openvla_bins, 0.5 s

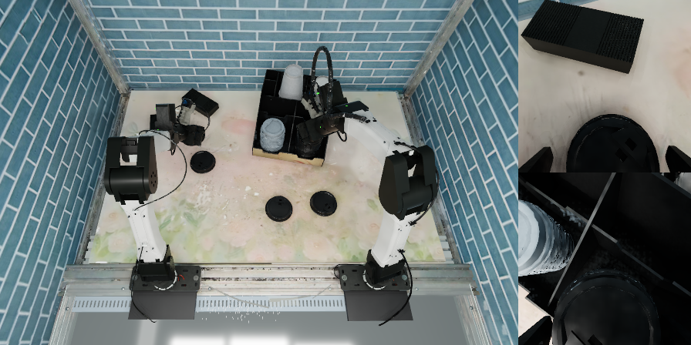R 176 -140 1002, -23 4 97, 89 -39 23, 90. L -250 -160 1101, 21 -26 94, 95 29 -13, 94. Camera 936, 1 -47 -88

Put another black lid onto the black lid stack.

128 128 128 129 127 129 255 129 128 128 127 128 129 228
